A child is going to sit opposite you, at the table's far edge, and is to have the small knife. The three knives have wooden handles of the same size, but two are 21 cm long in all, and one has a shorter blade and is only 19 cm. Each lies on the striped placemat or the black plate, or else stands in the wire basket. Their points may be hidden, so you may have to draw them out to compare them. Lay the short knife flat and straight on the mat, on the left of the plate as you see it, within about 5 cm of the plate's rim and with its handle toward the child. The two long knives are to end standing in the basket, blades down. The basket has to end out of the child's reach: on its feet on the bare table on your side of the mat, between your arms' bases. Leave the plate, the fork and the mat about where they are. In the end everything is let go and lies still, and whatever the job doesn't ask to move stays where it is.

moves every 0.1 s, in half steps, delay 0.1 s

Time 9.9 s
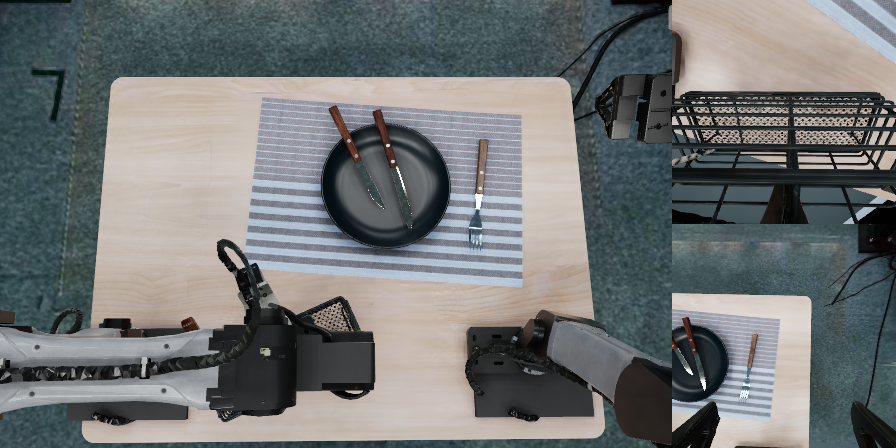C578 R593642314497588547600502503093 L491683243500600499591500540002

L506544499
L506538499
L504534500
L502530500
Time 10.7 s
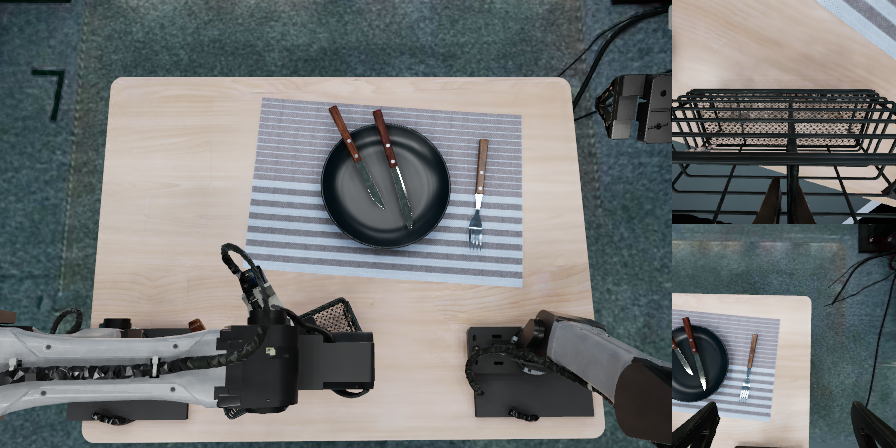C578 R593642314497588547600502503093 L492686243501600499591499541017

L498524500501500506500
L498524500501500506500
L498518500
L498510500
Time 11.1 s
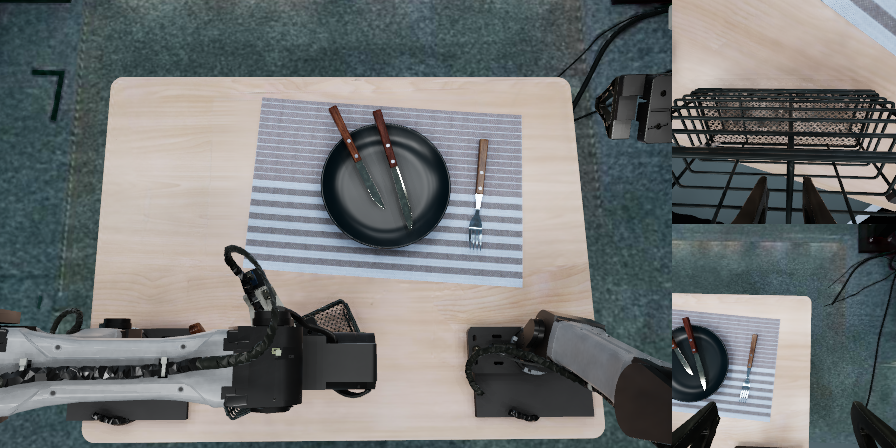C578 R593642314497588547600502503093 L492689243500600499591501541026

hold
hold
hold
hold
R488508505498498500460 L500496500
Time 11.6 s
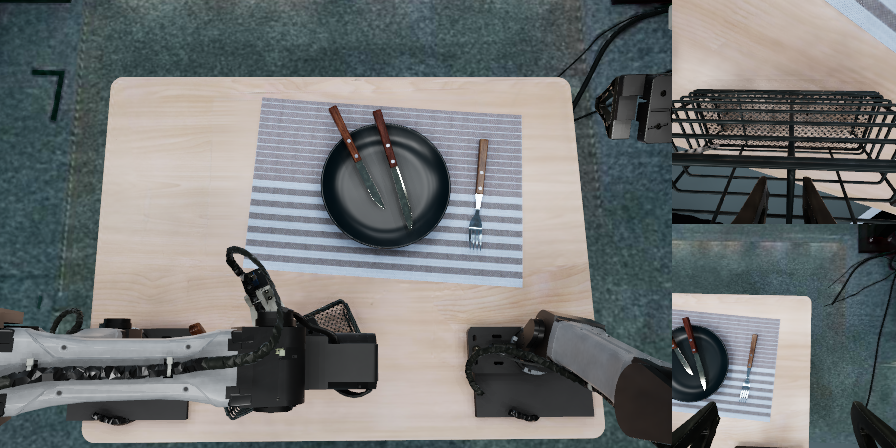C578 R593642314497588547600502503093 L492690243499600499591501541026

R477514510496494500460 L500494500
R444534525492488501470 L500484500
R419552536488486501491 L500474502
R390572547484482502495 L502454502
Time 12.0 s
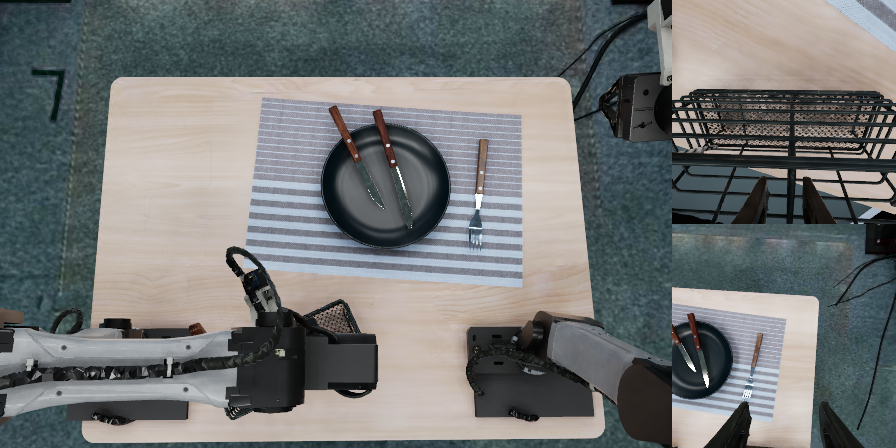C578 R587645316494589545600502509047 L492689243499600499591501541026

R378580552484484500500 L502436502
R370584553486486497500 L497420506
R368584551488488497500 L487410513
R368584549492492497500 L470410539502504504500
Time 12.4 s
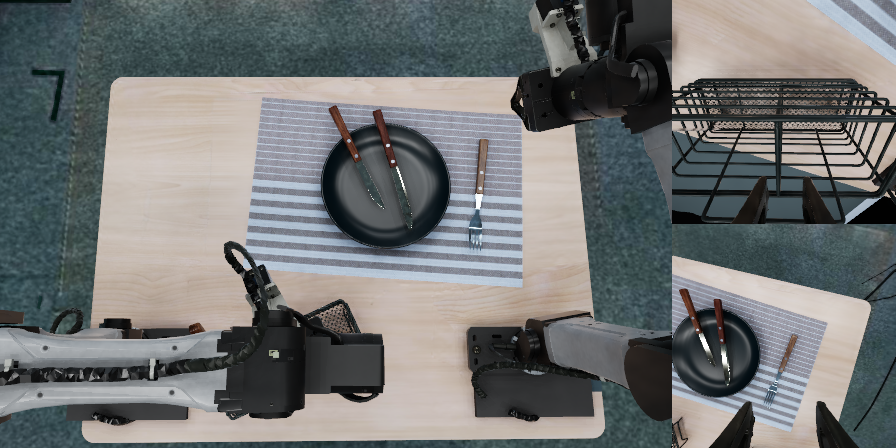C578 R565659322488594533597504525045 L495680243502600499591498541026

R368584547496492496500 L456414565504508504500
R368588543498492496500 L437428600510514501500
R365590539498492496500 L427430620514520497500
R365592537500494496500 L418436630517526492500
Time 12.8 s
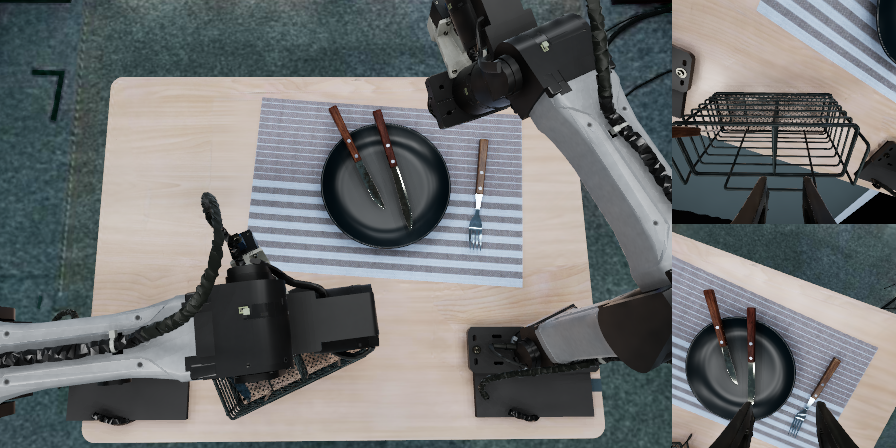C578 R542673327487596526594503535045 L491669254503600500591497542026

R363588535504494498500 L419440634521530490500
R371572537508494501500 L419446634523534492500
R379560536510494503500 L422446634525538492500
R411540531510498503500 L424446632529540491500
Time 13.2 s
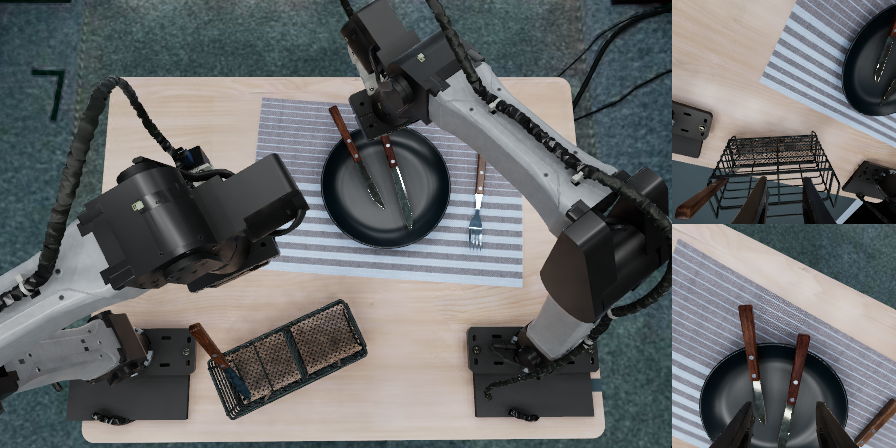C578 R521690329489597521591501542045 L478661277508599508592489538026

R436528524510500503500 L424446630531542491500
R467510517508502501500 L433448615531540489500
R483498516506504501500 L444450604531540489500
R491496513504504500500 L467458577527536491500
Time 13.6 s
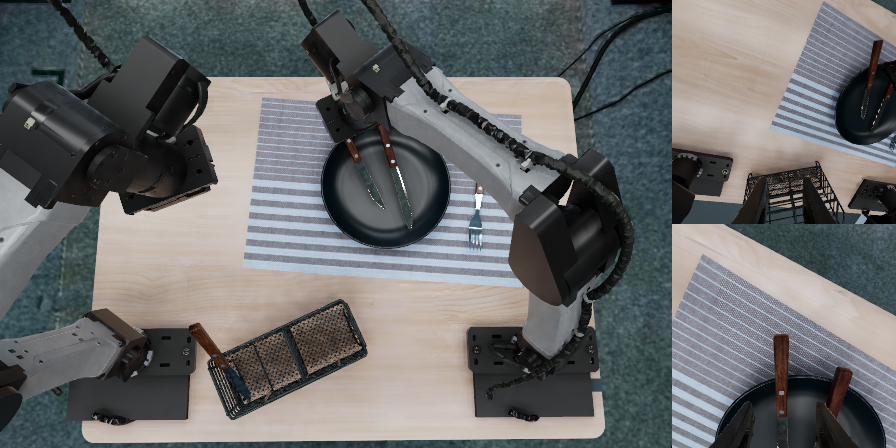C578 R512696331487596524590501544045 L463656297511598517594484529026

R493498511 L484468560523530492500
R495500509 L500476538518524494500
R497502506 L506480525514518495500
R498502504 L508480521512512495500
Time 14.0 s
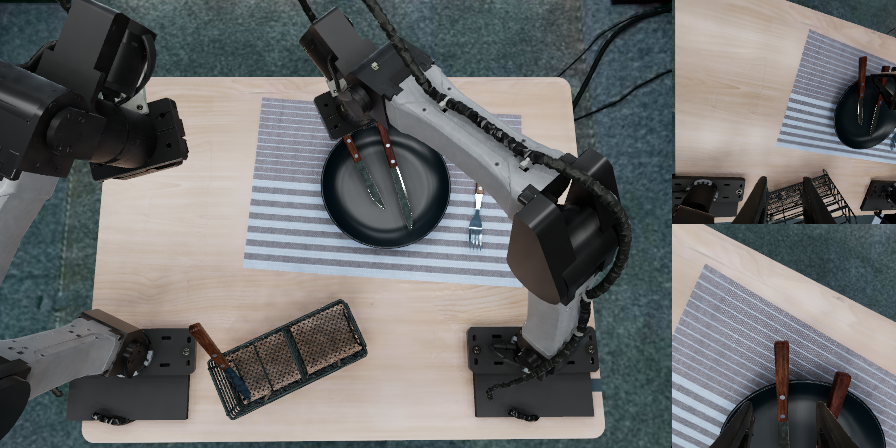C578 R511695333487596525590501543045 L459654304515597522597481518026

L508478519511508493500
L508480519511504493500
L506480518511504493500
L506482516510502495500
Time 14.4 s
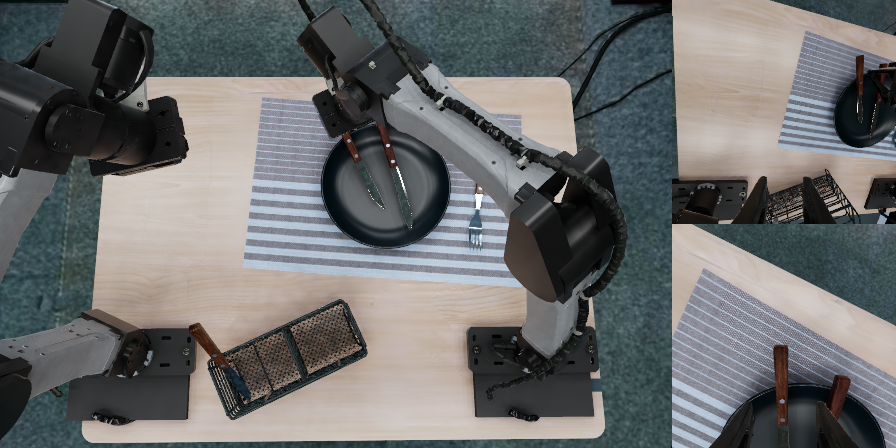C578 R510695333487596526590500543045 L459653305516596523597480515026

L503488510508502497500
L502492504
hold
hold
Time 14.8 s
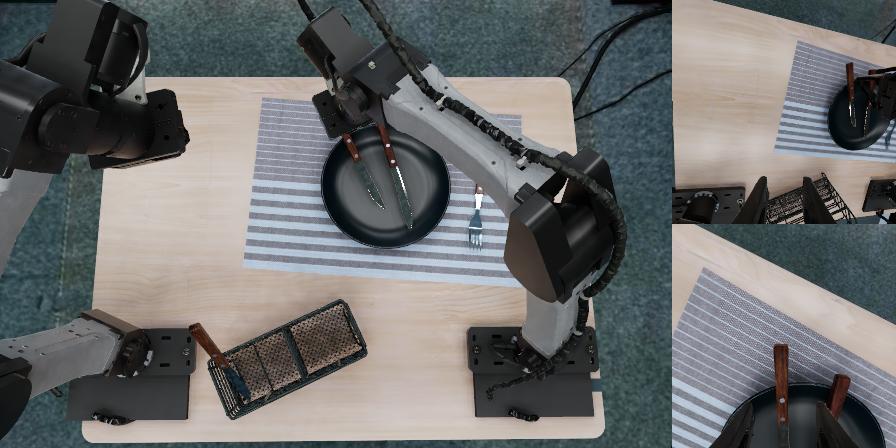C578 R511695333488596526590500543045 L459651307518595526597478513026

hold
R498510500502500502500
R496518502
R492538505
R490558505504500502500
R492566505
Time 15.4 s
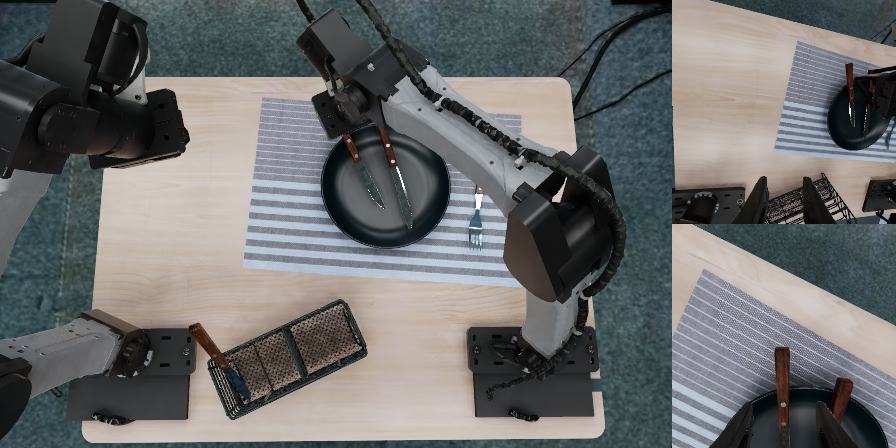C578 R510697333487596526590500543045 L460651307518595526597478513026

R492564505
R493542509504500504500
R495524509507500505500
R497514506504500504500
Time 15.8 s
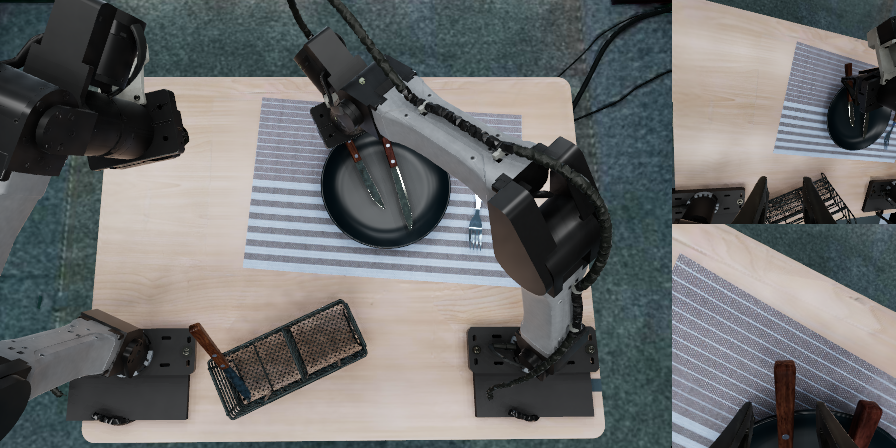C578 R509706333488596526590500543045 L459651307518595527597478513026

R498510504
R500506502502500502491
R500508502502500502491
R502508502502500502491
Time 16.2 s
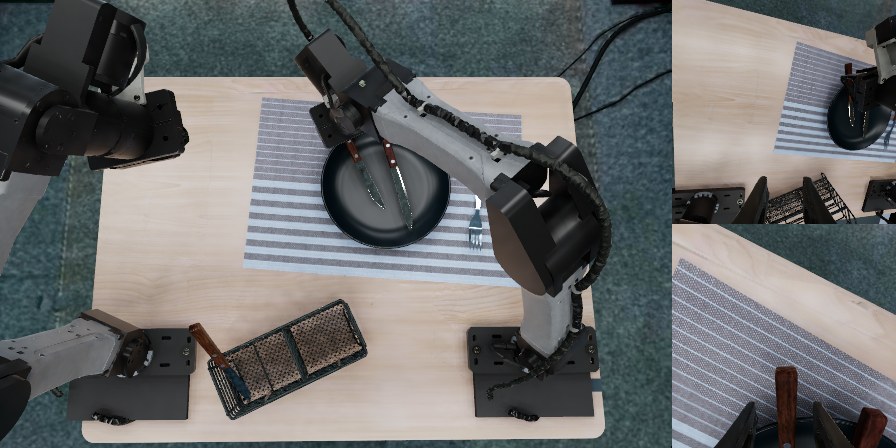C578 R509706334487595527590500543039 L459651307518595527597478513026

R502508500502500502495
R502508500500500500493
R502504500500500500495
R500500502502500500493
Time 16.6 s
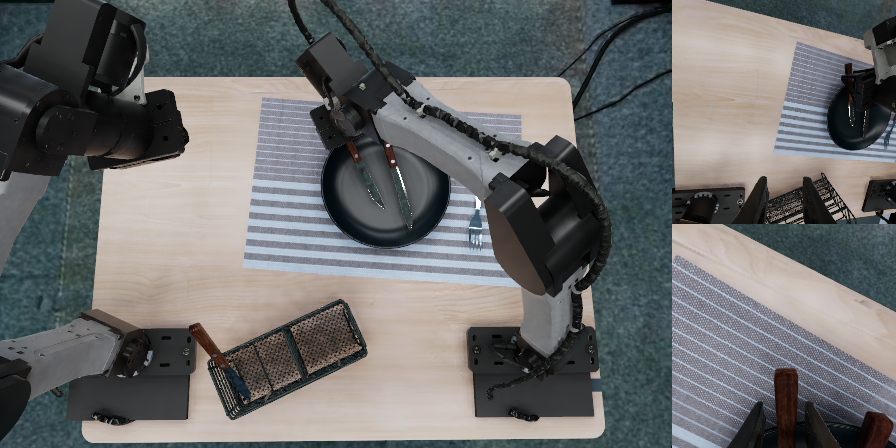C578 R509708334486595528590500543029 L459651307518595527597478513026

R500500502500500500495
R502500500500500500481
R502500500500500500484
R502500500500500500493
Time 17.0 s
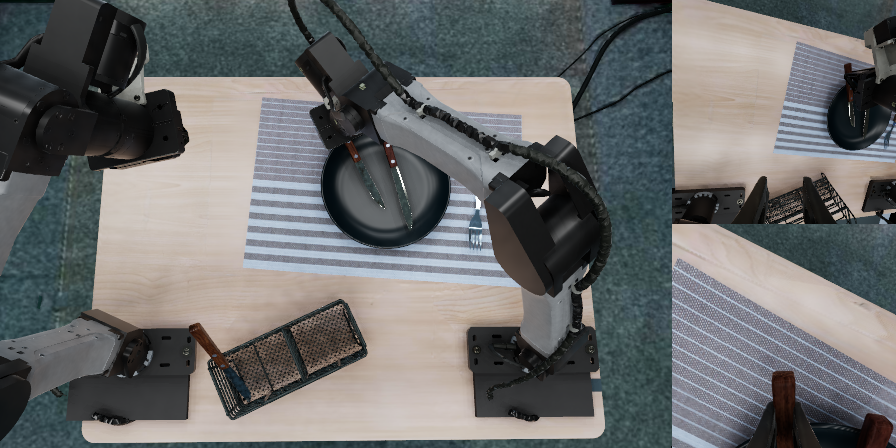C578 R509708334486595528590500543013 L459651307518595526597478513026

R502500500500500500494
R502500500500500500495
R502500498500500500495
hold
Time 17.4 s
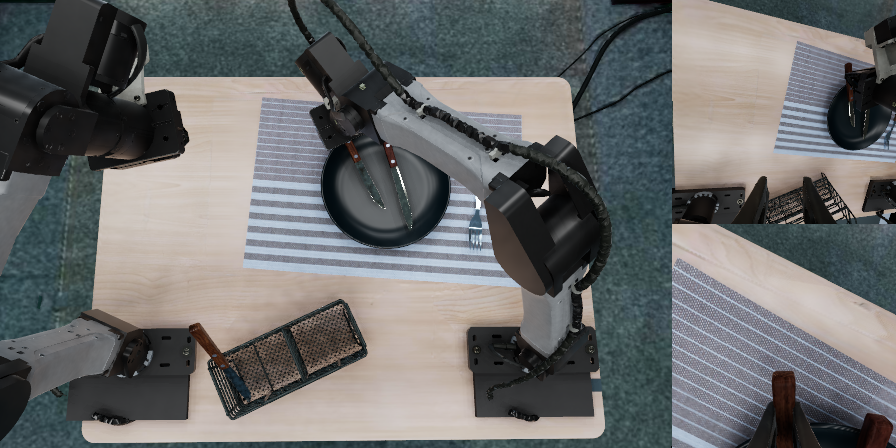C578 R509708334486595528590500543013 L459651307518595526597478513026

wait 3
R500494500
R500486500
R496470500498502500490
R494452499498504500490
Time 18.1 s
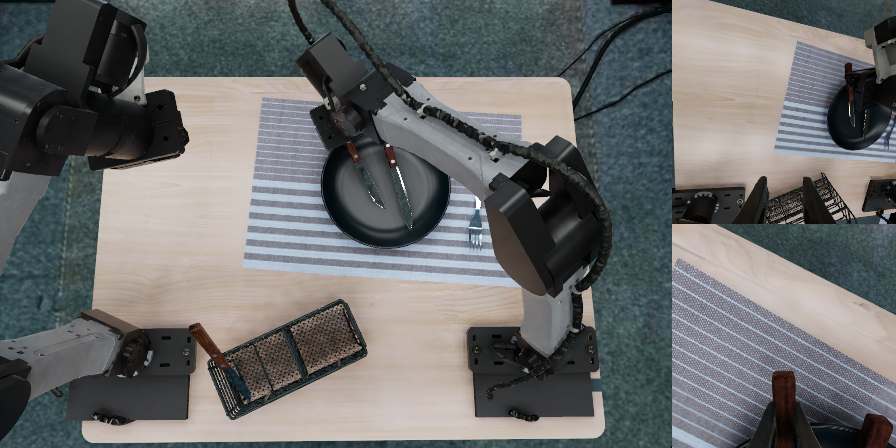C578 R509708334486595528590500543013 L459651307518595526597478513026

R479436494492516501490
R465428489488528503490
R448454477478546502490
R444496459467560495490
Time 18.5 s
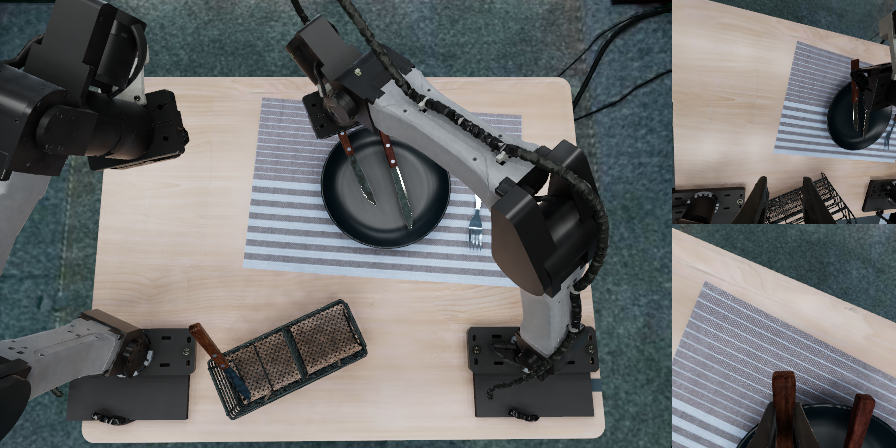C578 R505698335486595528593504536013 L459651307518595526597478513026

R457540450463564488490
R471556449464566485490
R492548457472554485490
R499532472483544488490
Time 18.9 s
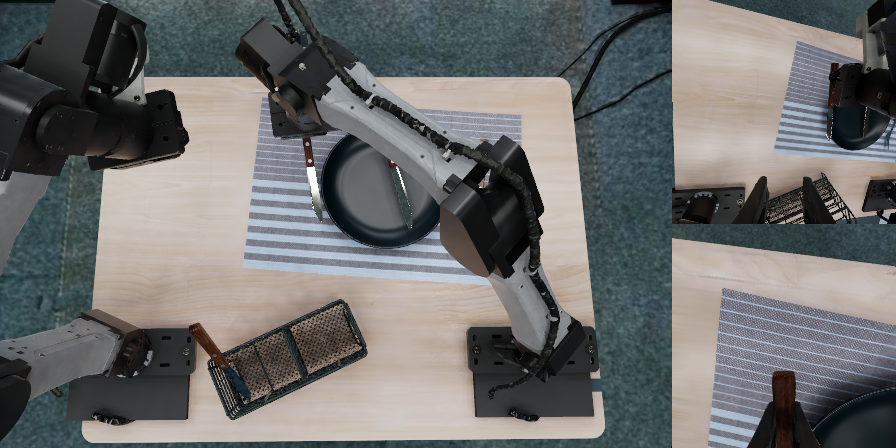C578 R495703330494598517599505510013 L459651307518595526597478513026

R505512485491528491490
R505502491495516492490
R503498494497508494490
R502498496500504496490
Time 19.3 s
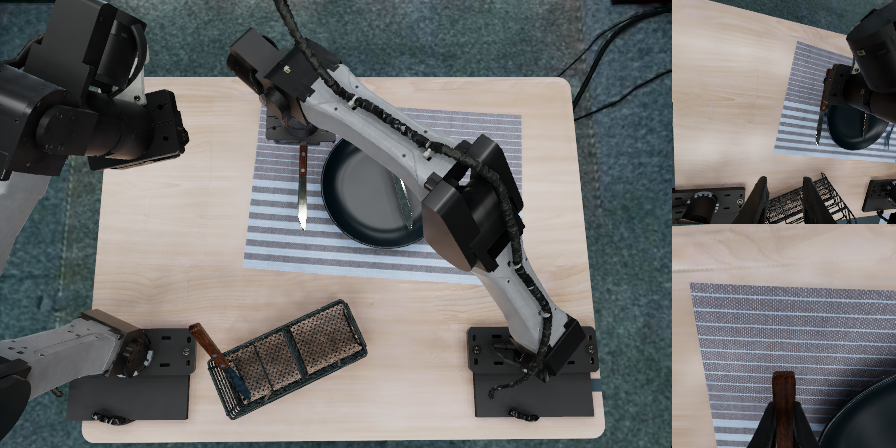C578 R495706328499599513600502496013 L459651307518595526597478513026

R502498496
R502500496
R500500496
hold
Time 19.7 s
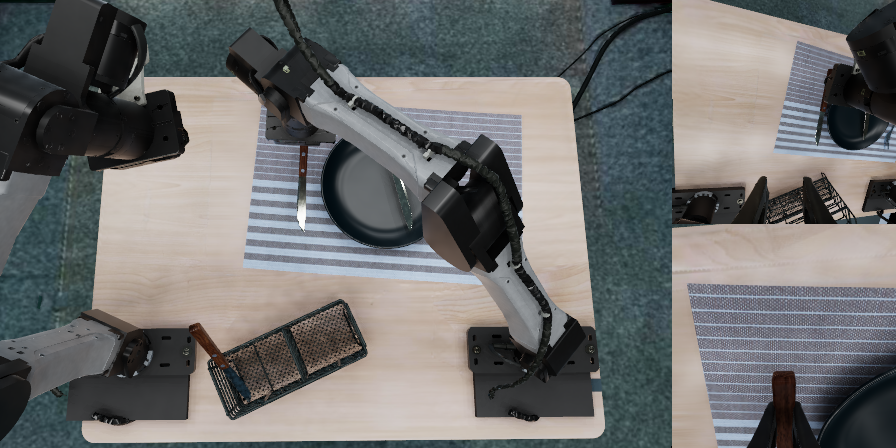C578 R495706328500599513600501494013 L459651307518595526597478513026

hold
hold
hold
hold
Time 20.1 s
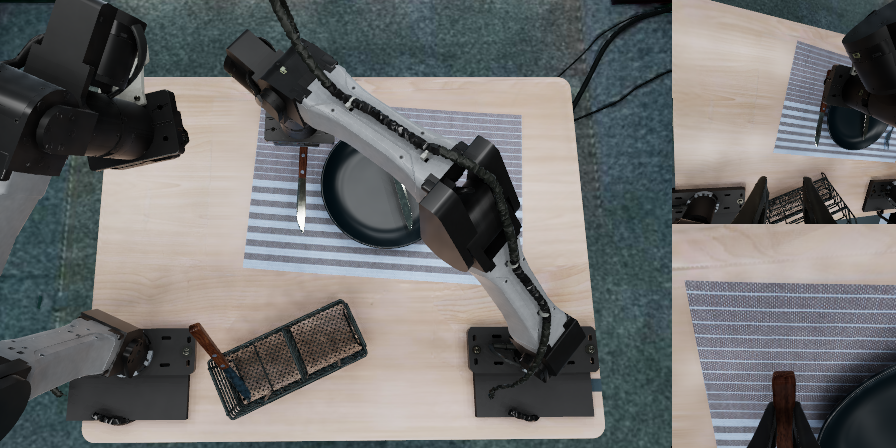C578 R495706328501599513600500494013 L459651307518595526597478513026

hold
R500506500
R500512500
R502526500
R502540498
R502546498
R498540502500502502490
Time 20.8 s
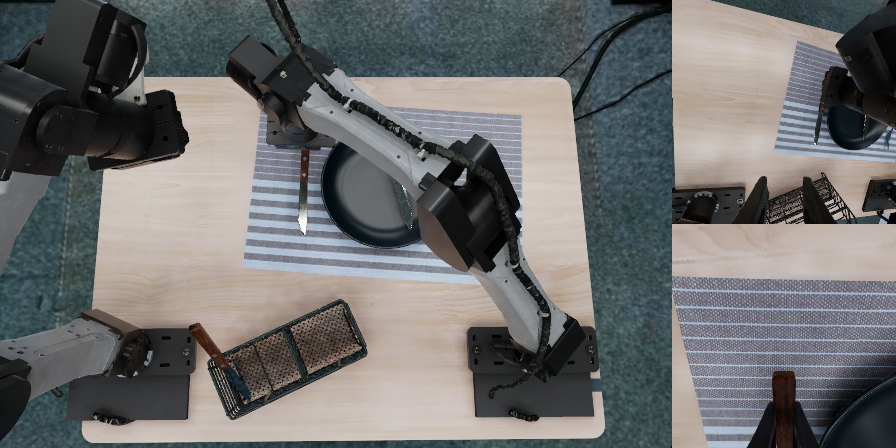C578 R496709327502599512600499494013 L459651307518595526597478513026

R494528505
R494524505
R498520502
R500516500
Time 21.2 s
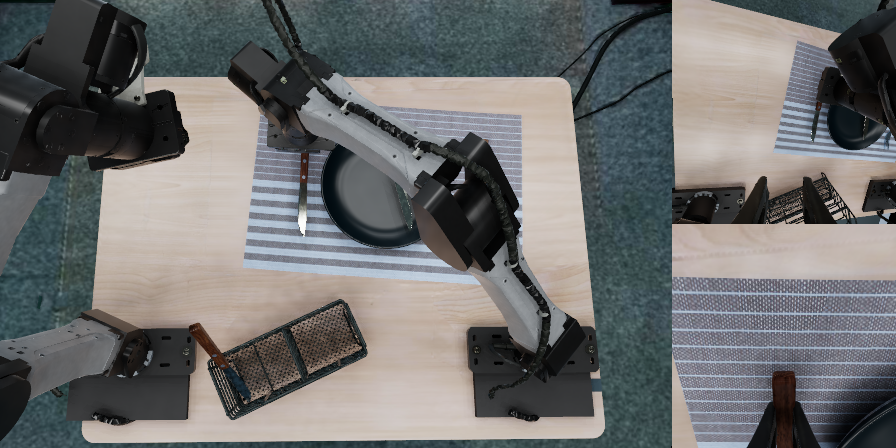C578 R495712327501599512600500494013 L459651307518595526597478513026

R502514498
R502512498
R502512498498500500522
R502508498500500500522
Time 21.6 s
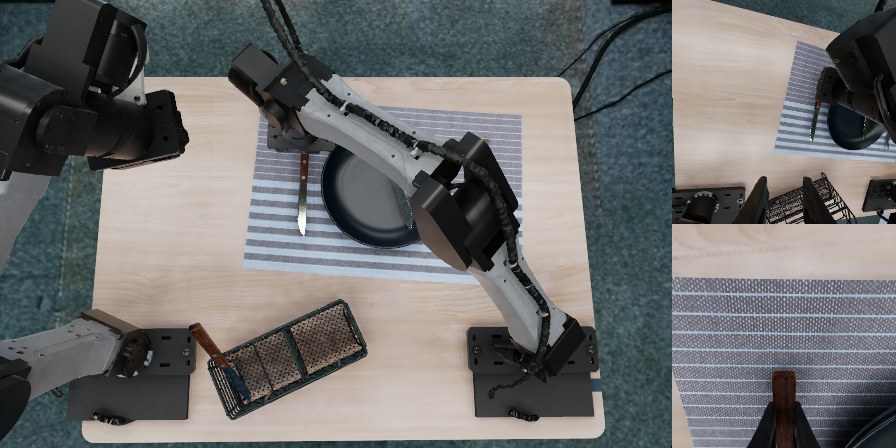C578 R495713327501599512600499494015 L459651307518595526597478513026

R500506500500500500517
R500504500
hold
hold
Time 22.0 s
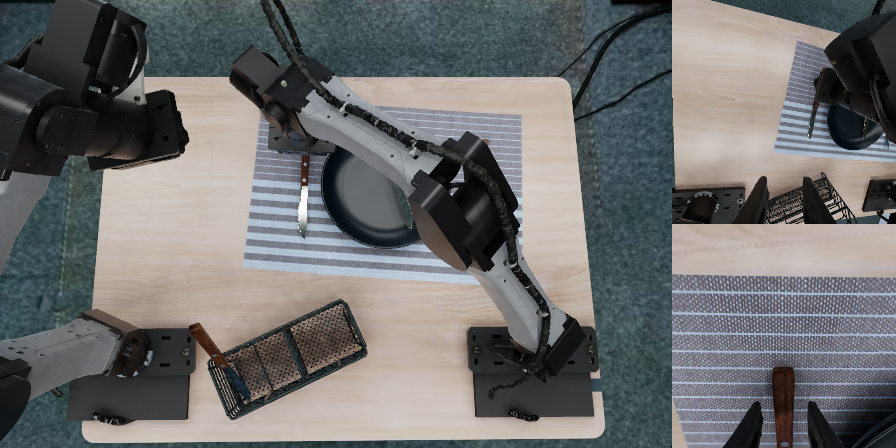C578 R495714327502599512600499494033 L459651307518595526597478513026

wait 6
R498496502
hold
hold
hold
hold
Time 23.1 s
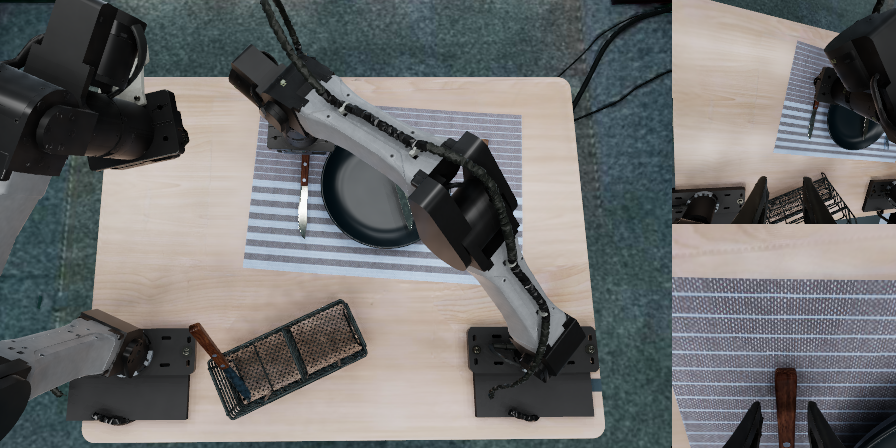C578 R495714328501599512600500494033 L459651307518595526597478513026

R502496500
R500492500
R502474500
R506456499500498500500
R532436501498490498511
R558420500496482496511
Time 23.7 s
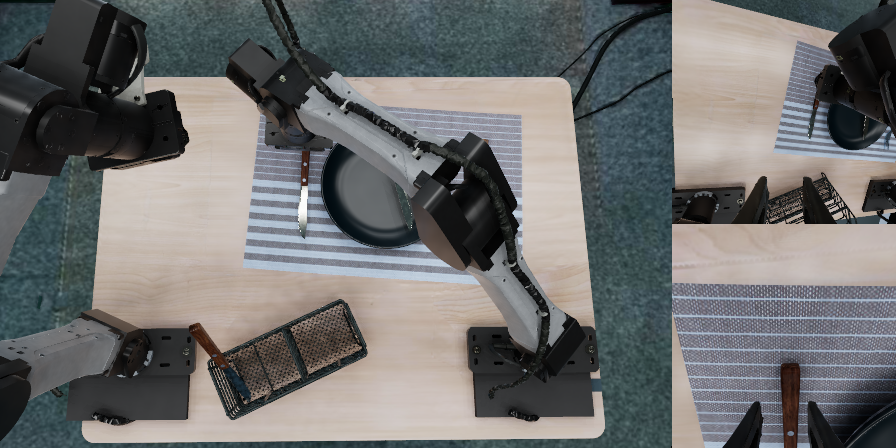C578 R494711328501599513600500494036 L459651307518595526597478513026

R602408498494470499506
R635396501496460502500
R648410492494454503500
R636432489496450504500
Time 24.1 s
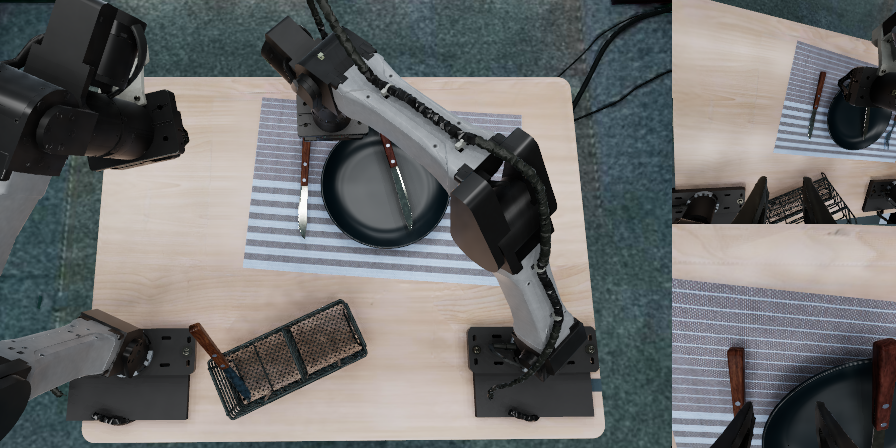C578 R510702329502600509600497504044 L459651307518595526597478513026

R593462483496456504500
R561480482497462506500
R521484488501472508500
R503484492503480508500
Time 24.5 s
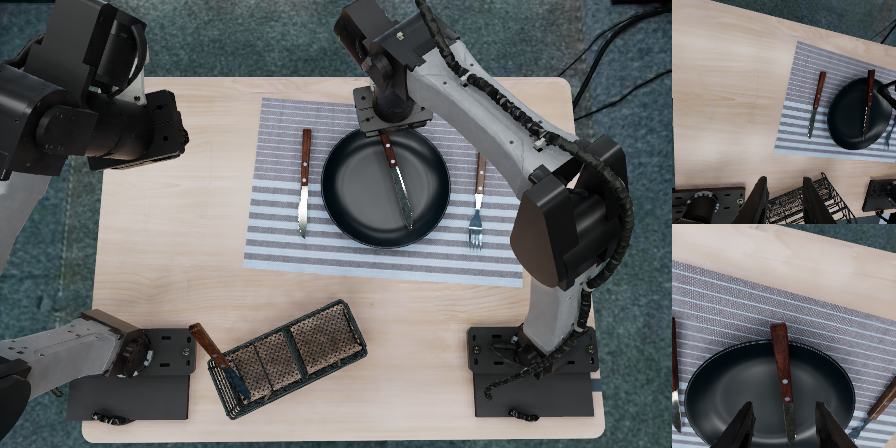C578 R528697328502600506598496520044 L459651307518595526597478513026

R496480496505488510500
R496478496505492510500
R498478496503494508500
R497478494503494508500
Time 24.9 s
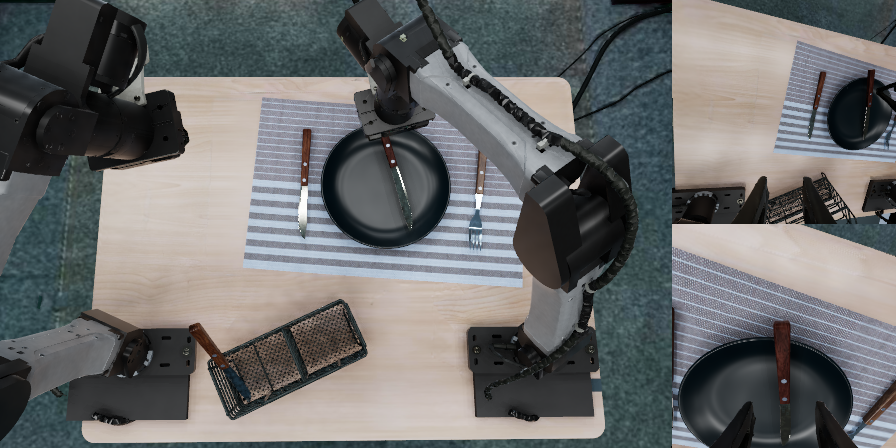C578 R528697328501600506597497525044 L459651307518595526597478513026

R497480494503496506500
R500490496
hold
R502506500
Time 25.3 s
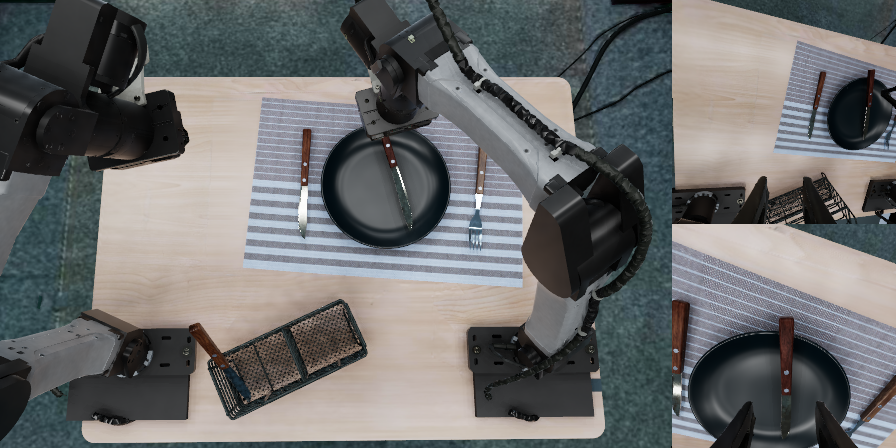C578 R527694327498600508596500528044 L459651307518595526597478513026

R502506500
hold
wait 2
R500512502502500500500
R502522504
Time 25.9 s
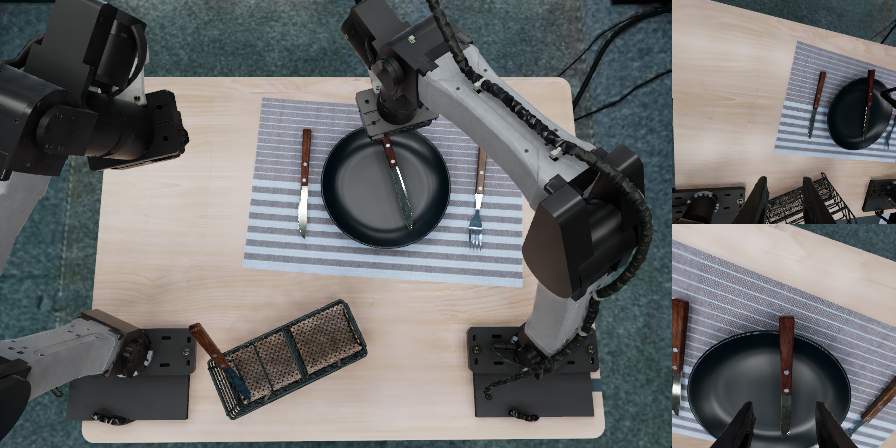C578 R527694327498600508596500528044 L459651307518595526597478513026

R503544506504498502500
R501558512508496503500
R497560514508496503500
R492548519509496505500
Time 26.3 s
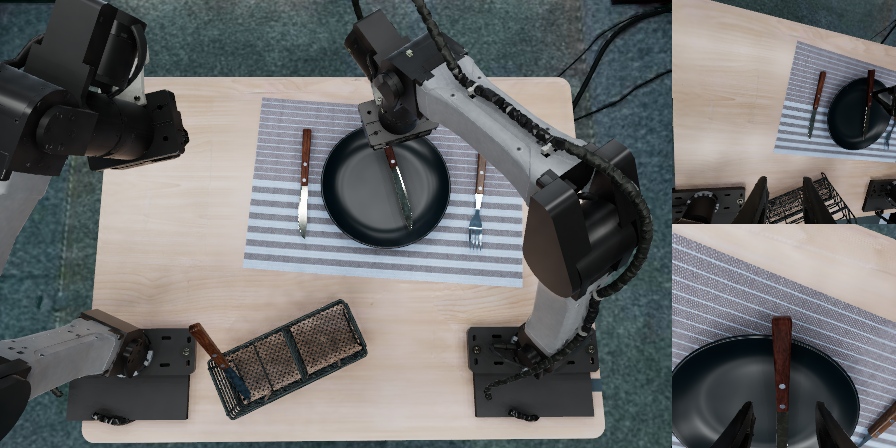C578 R529702326499600507596499528044 L459651307518595526597478513026

R486528523509498505500
R490522519506498503500
R495520511502498502496
R498520504
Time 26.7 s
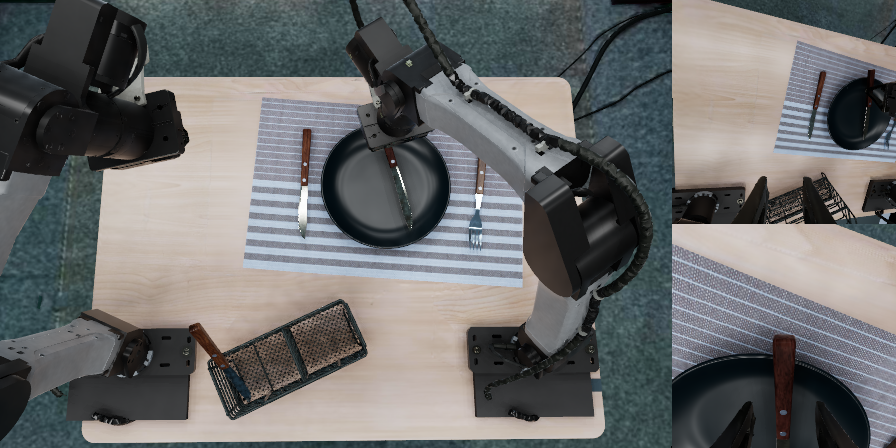C578 R528706328496599511596501529044 L459651307518595526597478513026

R500518502498500498493
R500516500498500498495
R500516500498500496493
R500518498498500496495
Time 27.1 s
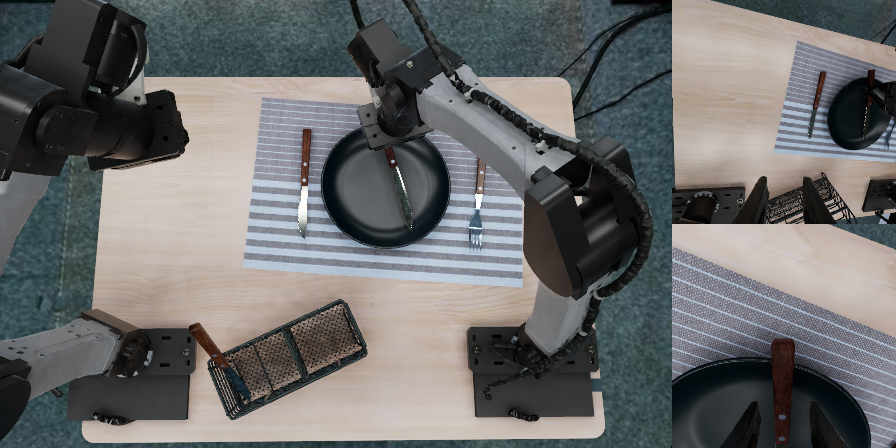C578 R528706328495599511596501530035 L459651307518595526597478513026

R500516498498500496493
R500512498498500498495
R500506500500500498493
R500502500500500500495
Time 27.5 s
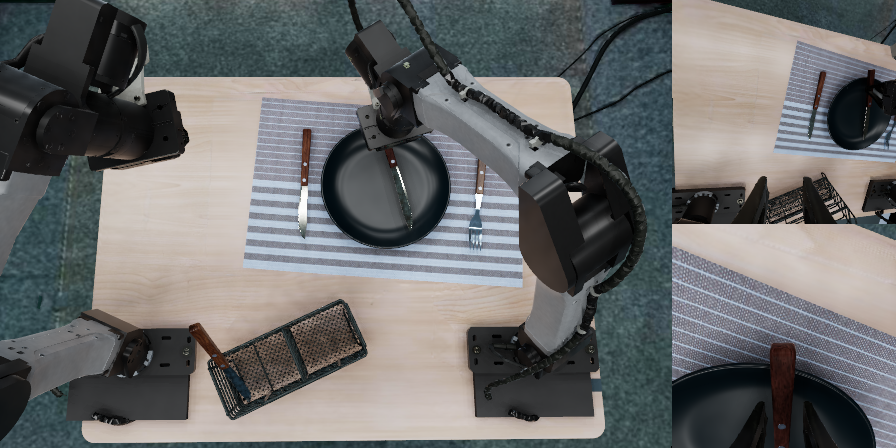C578 R528708328496599510596501530026 L459651307518595526597478513026

R500502500500500500482
R502502500500500500484
R500502500500500500493
R500502498500500500495
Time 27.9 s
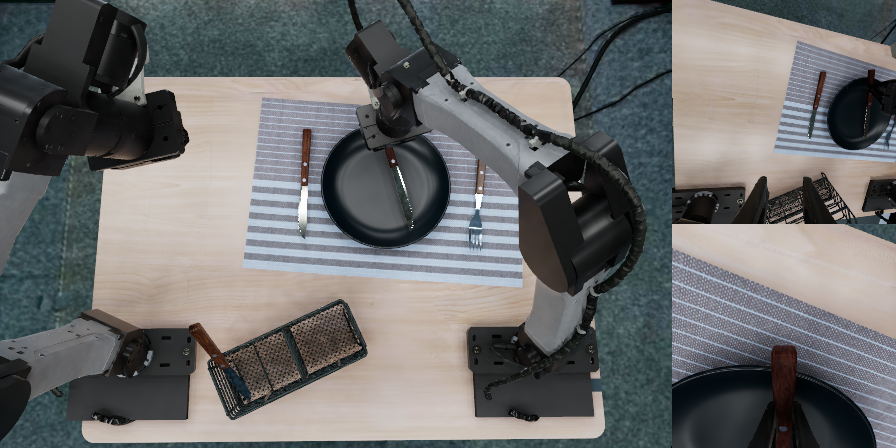C578 R528708329496599511596501529013 L459651307518595526597478513026

R502502498500500500495
R502502498500500498495
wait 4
R502492500
R500484502
R498458496502500500490
R493432493
R482392476512498503490
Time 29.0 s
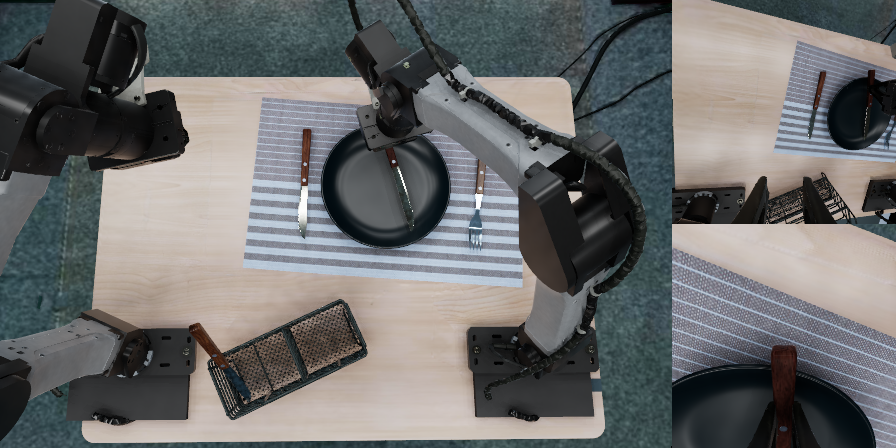C578 R528708328497599510596500529013 L459651307518595526597478513026

R466356463523496506490
R456330438535494511490
R450318422544494514490
R456322414548496515490
